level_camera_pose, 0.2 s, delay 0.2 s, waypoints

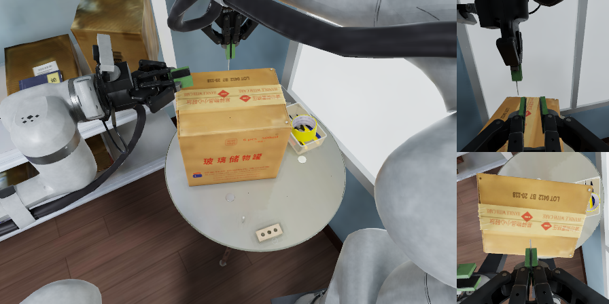R 7 416 535, 0 100 -1, 97 0 25, 4. L -86 430 468, 95 -3 30, 30 3 -95, 24. Camera 838, 1 84 55, 100 -1 0
R502604384500600499597500525004 L479608367595497530530503405024

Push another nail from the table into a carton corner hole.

R488610394500600500597500523000 L465609360595500531531499405024
